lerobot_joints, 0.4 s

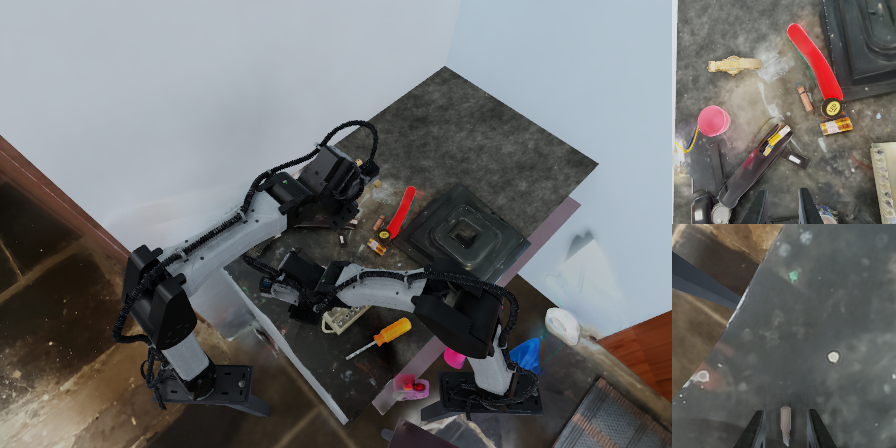R joints 65 116 75 -26 -6 -12, 173 113 27, 7 40 -91, 98 -19 -1, 25. L joints -43 100 91 -43 -4 13, 348 2 210, 48 -35 -80, -76 -62 -18, 18. Camera -107 -3 936, 49 3 -87, 3 -100 -2
{"right_j1.pos": 65.4, "right_j2.pos": 116.3, "right_j3.pos": 75.2, "right_j4.pos": -25.5, "right_j5.pos": -5.9, "right_j6.pos": -12.5, "right_grip.pos": 27, "left_j1.pos": -42.9, "left_j2.pos": 100.5, "left_j3.pos": 90.5, "left_j4.pos": -43.4, "left_j5.pos": -4.0, "left_j6.pos": 12.7, "left_grip.pos": 20}

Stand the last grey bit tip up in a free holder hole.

{"right_j1.pos": 65.5, "right_j2.pos": 117.3, "right_j3.pos": 74.3, "right_j4.pos": -23.6, "right_j5.pos": -5.6, "right_j6.pos": -12.6, "right_grip.pos": 27, "left_j1.pos": -42.9, "left_j2.pos": 100.5, "left_j3.pos": 90.5, "left_j4.pos": -43.4, "left_j5.pos": -4.0, "left_j6.pos": 12.7, "left_grip.pos": 21}
